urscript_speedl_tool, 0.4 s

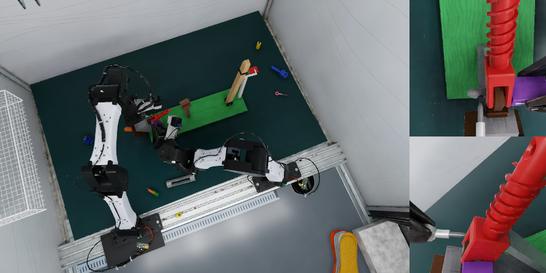R -196 983 291, -55 22 80, 67 70 27, 19. L -243 946 323, 24 97 7, 30 -1 -96, 6. Camera 1093, 0 97 25, 100 0 0

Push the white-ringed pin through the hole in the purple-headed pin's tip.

speedl(in_tool([0.000, 0.000, 0.000, 0.00, 0.00, 0.00]), a=5) # right
rq_move(255) # right
speedl(in_tool([-0.002, -0.001, 0.006, 0.00, 0.00, 0.00]), a=5) # left
rq_move(255) # left
